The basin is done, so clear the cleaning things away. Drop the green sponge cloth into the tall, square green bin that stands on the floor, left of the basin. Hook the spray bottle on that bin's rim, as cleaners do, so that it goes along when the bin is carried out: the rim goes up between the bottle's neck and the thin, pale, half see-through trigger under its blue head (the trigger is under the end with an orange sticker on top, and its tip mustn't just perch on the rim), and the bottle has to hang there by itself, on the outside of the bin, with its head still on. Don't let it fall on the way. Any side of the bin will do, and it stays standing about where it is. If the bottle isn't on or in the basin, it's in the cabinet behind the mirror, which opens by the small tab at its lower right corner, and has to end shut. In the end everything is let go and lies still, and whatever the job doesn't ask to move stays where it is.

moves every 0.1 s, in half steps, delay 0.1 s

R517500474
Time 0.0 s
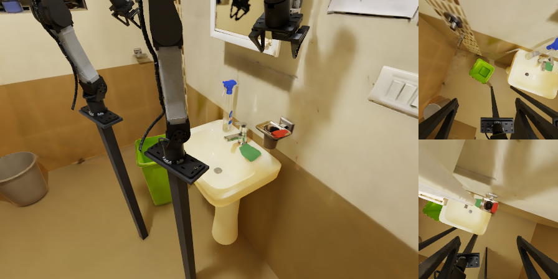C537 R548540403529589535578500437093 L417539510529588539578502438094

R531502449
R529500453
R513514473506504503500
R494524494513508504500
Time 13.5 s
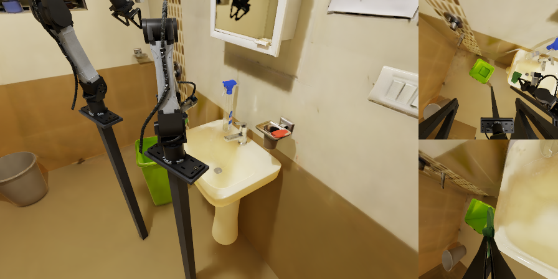C537 R463635474507575566565547440007 L417539510529588539578502438094

R441508549501456484494
R449508543500462486494
R442510544501460484494
R440514547503458483494
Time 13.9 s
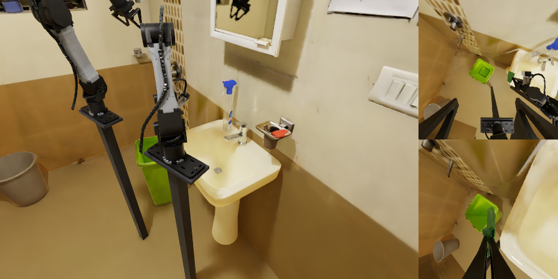C537 R455636481501573568577542453007 L417539510529588539578502438094

R444516543501462484494
R442520547504462484494
R441524549504460484494
R445524547504462484494
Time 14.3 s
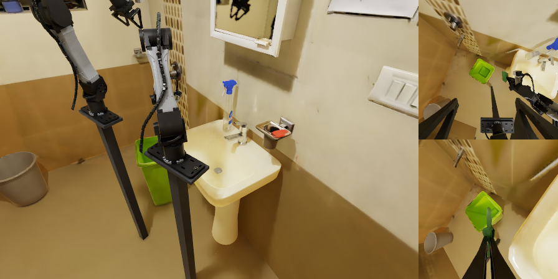C537 R447640488496572569587537467007 L417539510529588539578502438094

R442526550507462484494
R441528551507462484494
R441532554507464484494
R441536554510464484494
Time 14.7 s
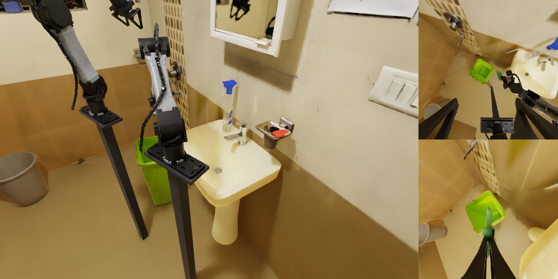C537 R439645497491570570594530482006 L417539510529588539578502438094

R441538554510464484494
R440542556510464484494
R441542557511466483494
R440544556513466484494
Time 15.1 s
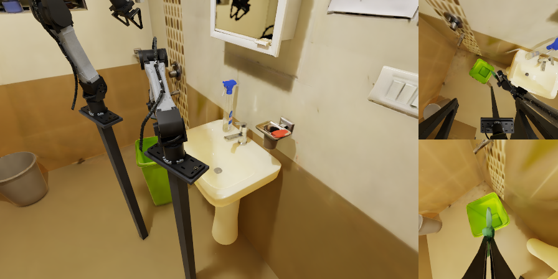C537 R431653506486568572597523498006 L417539510529588539578502438094

R441546554511466483494
R455536537507472487494
R456536539507472487494
R452536543507472487494
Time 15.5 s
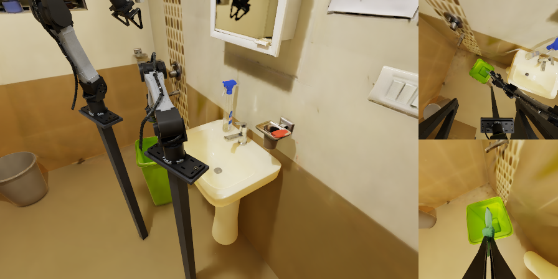C537 R424661514482565574598515511006 L417539510529588539578502438094

R447542551510470487494
R455536534506472489494
R459534524504474487494
R465530522504476490494
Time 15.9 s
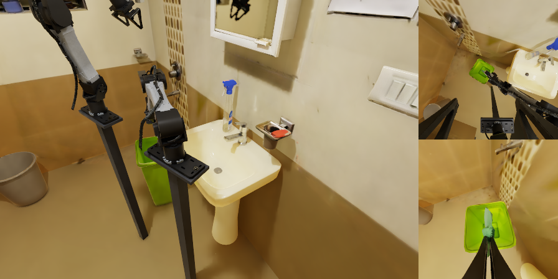C537 R418667522478562575597508521006 L417539510529588539578502438094

R465524527506478491494
R468520521503480494494
R472518514500482494494
R475514512501484496494
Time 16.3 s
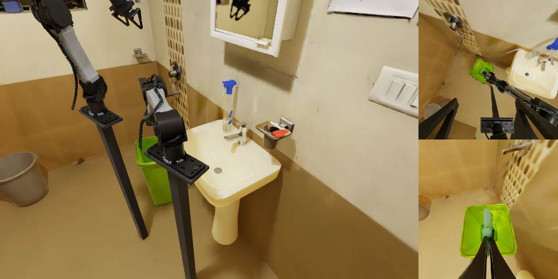C537 R415672526476561576596503528006 L417539510529588539578502438094

R476512510501486496494
R477510509500486497494
R476510507500486497494
R477508509501486499494
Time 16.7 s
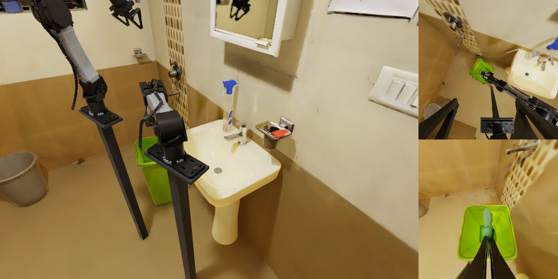C537 R413674528475561575595500531006 L417539510529588539578502438094

R480506506501488499494
R484504502500490500494
R486500500499490501494
R486496500499490501494
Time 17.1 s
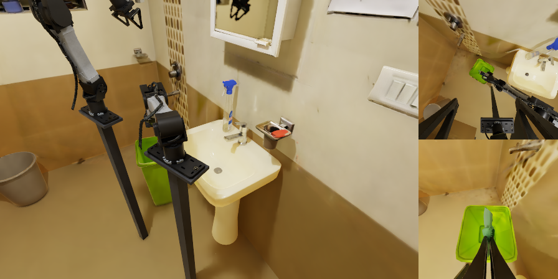C537 R412676529474561575594499533006 L417539510529588539578502438094

R486492503501492501494
R486492503501492501494
R489492503501494501494
R490496501
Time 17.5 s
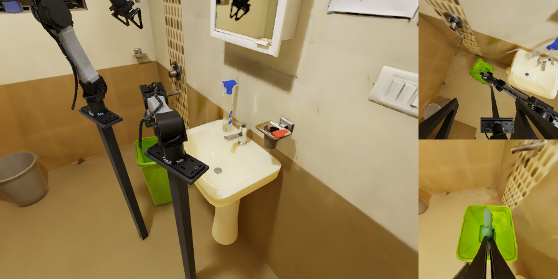C537 R411675529473561575594499535006 L417539510529588539578502438094

R496500499
hold
hold
hold
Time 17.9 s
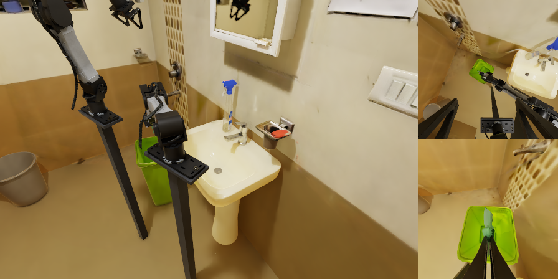C537 R410675529471560574593499537006 L417539510529588539578502438094

hold
R501502499500500500540
R501502499500500500540
R501502499500500500537
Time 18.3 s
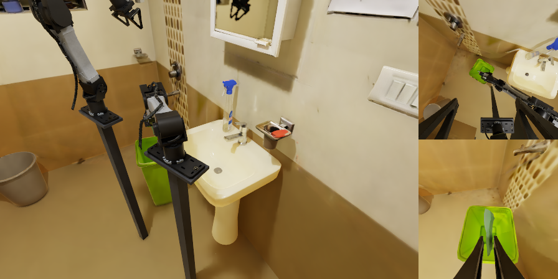C537 R410675529471560574593499537032 L417539510529588539578502438094

R501502499500500500511
R501502499500500500506
hold
hold
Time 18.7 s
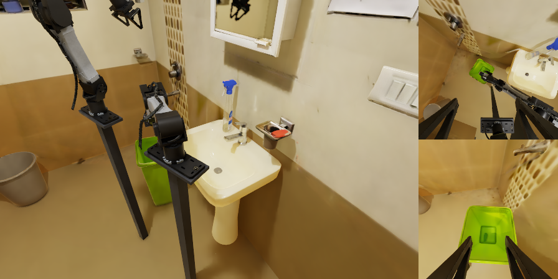C537 R410675529471560574593499537055 L417539510529588539578502438094

hold
hold
hold
hold
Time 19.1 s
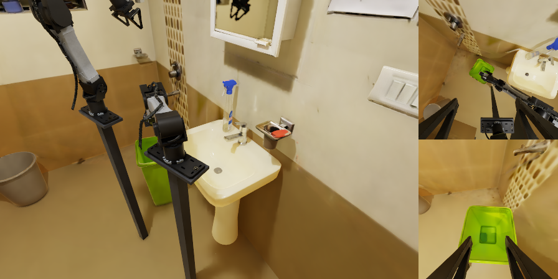C537 R410675529471560574593499537055 L417539510529588539578502438094

hold
R525490486503512500508
R551478474506524497508
R562462474508530497500
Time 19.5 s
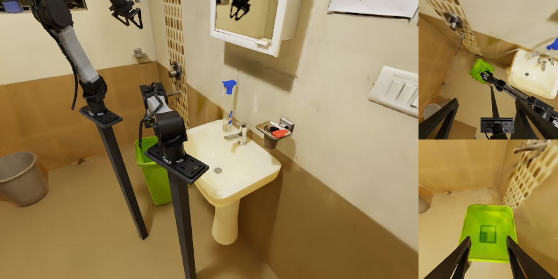C537 R413679525473563573593499536061 L417539510529588539578502438094

R561408507523538503509
R557364536537542505509
R537362556537534508500
R536376552535532507500
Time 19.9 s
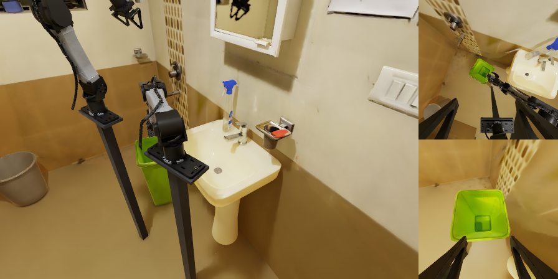C537 R423681514486566574597494524072 L417539510529588539578502438094

R548394534530536504506
R568406508524542501506
R571408505524544501500
R572400509528546503500
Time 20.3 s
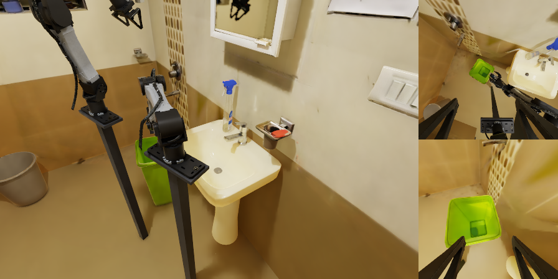C537 R430675511497561580599491511077 L417539510529588539578502438094

R575394512530548504500
R574396514530544504500
R579396511530546501500
R586398506530548501500
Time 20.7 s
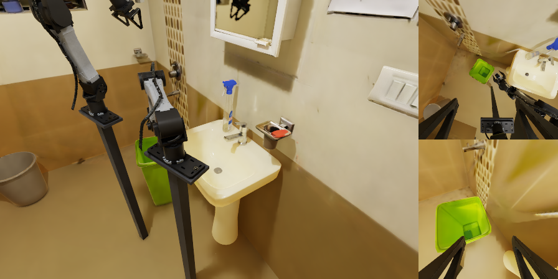C537 R440669506512556582599488494077 L417539510529588539578502438094

R583404504528548503500
R583404501528548503500
R586406498530548501500
R582410496528546500500
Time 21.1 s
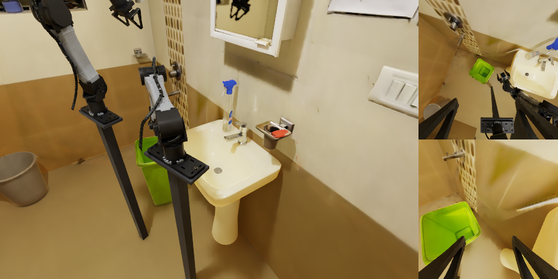C537 R451663502528550582596486476077 L417539510529588539578502438094

R585410494528548500500
R586410489528550500500
R583412489527546498500
R586412487527548498500
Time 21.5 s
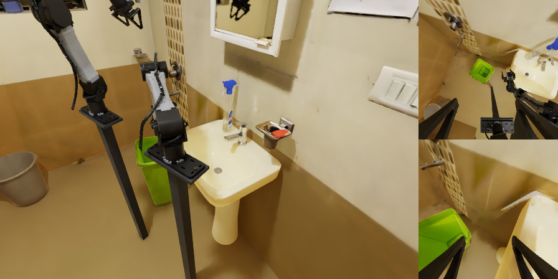C537 R462657497544544578590486458077 L417539510529588539578502438094

R589414484527548498500
R585418482527546498500
R585418480527548498500
R586420475525548497500
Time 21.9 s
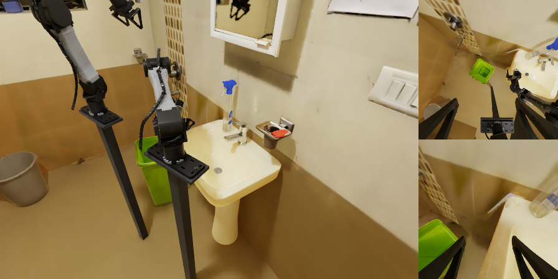C537 R473651492558539572580486442077 L417539510529588539578502438094

R580422475525546497500
R586424472524546496500
R583426470524546496500
R579430471523544497500
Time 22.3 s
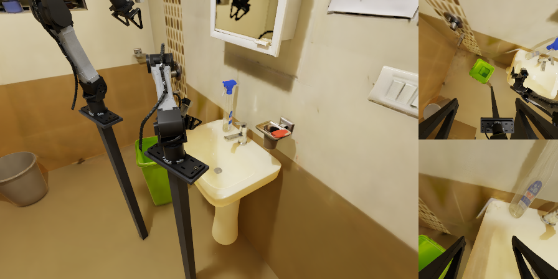C537 R484645487571533562568489428077 L417539510529588539578502438094

R558438481520536497500
R551444483517532497500
R545450483513528496500
R546454478511528494500
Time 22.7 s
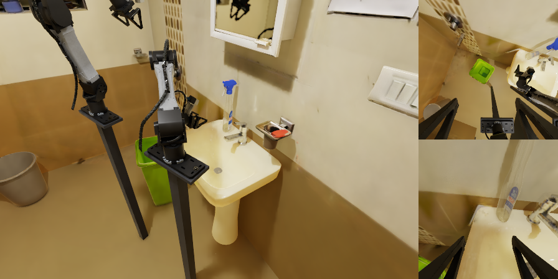C537 R492640484579529554558494419077 L417539510529588539578502438094

R544454481511526494500
R538456484510524496500
R534456488510520496500
R531456491510520496500
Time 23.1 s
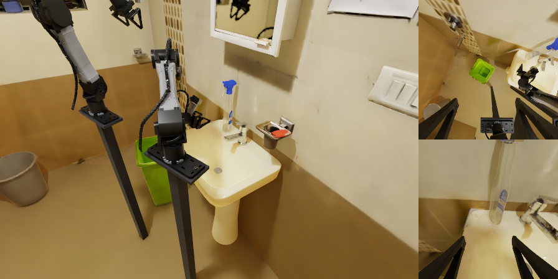C537 R496638481583527548551495414077 L417539510529588539578502438094

R530458490510520496500
R530460490510520496500
R528460491508518497500
R524462493508514497500
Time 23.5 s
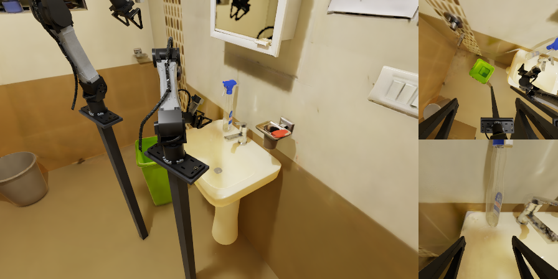C537 R498637480585526545548496412077 L417539510529588539578502438094

R518464496507512496500
R514466497507512496500
R514466500507512496500
R513466501508510497500
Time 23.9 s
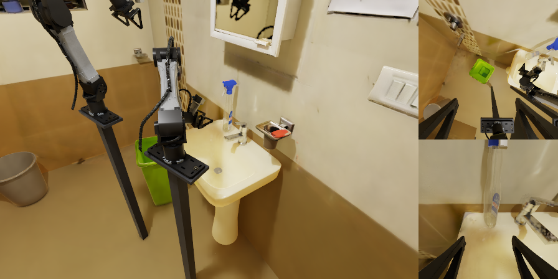C537 R500637479586526544546496411077 L417539510529588539578502438094

R511470503507508499500
R508480500504506499500
R506494497
R501502496
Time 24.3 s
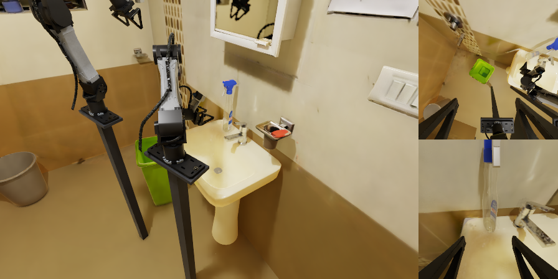C537 R501632479588523541543499410077 L417539510529588539578502438094

hold
hold
hold
hold
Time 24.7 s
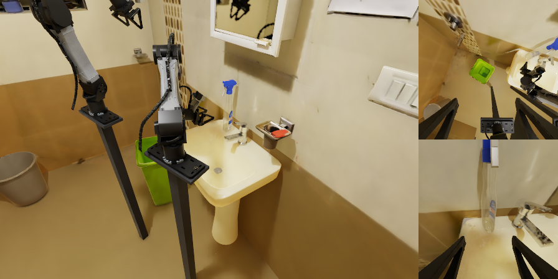C537 R501632479588523541542498409077 L417539510529588539578502438094

R523516511501500499500
R547532521501500496500
R554538525
R557552528499494496500
R554552533500490494500
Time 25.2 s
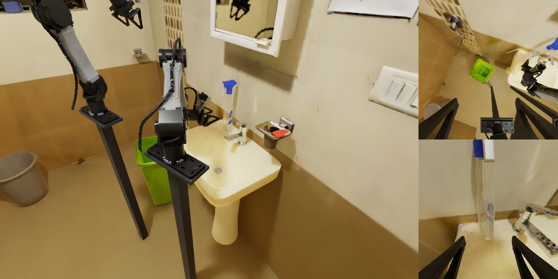C537 R509635481591521537538499407077 L417539510529588539578502438094

R540544536501488496500
R540538534501488496500
R534530531500488497500
R523526528500488497500
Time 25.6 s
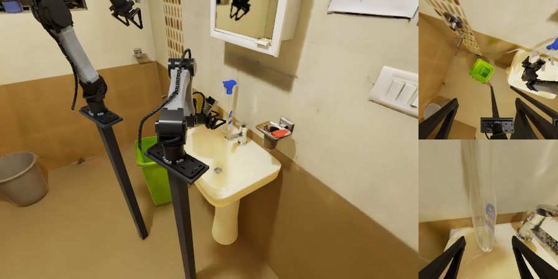C537 R518640484591519537538499407077 L417539510529588539578502438094

R521526524499490499500
R517528520496490499500
R517528520497490500500
R510526513496490501500
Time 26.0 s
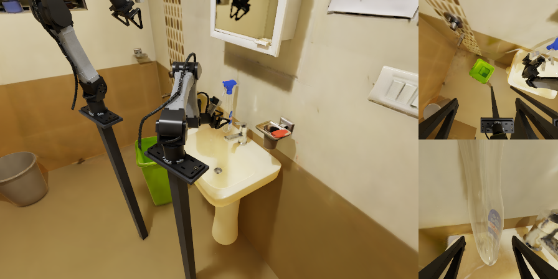C537 R523641488591517538538500408077 L417539510529588539578502438094

R507528510494490500500
R506528511494490500500
R507528513494492500500
R509530511496492501500
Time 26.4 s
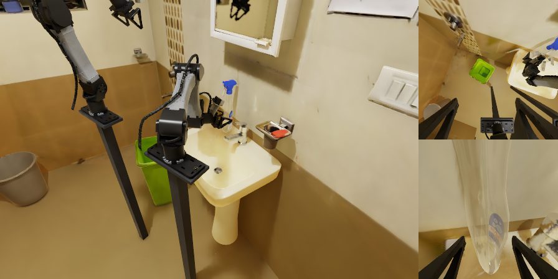C537 R525642489591517538539500408077 L417539510529588539578502438094

R510530510496492501500
R506534508494492500500
R501534504492492500460
R494532503492490500460
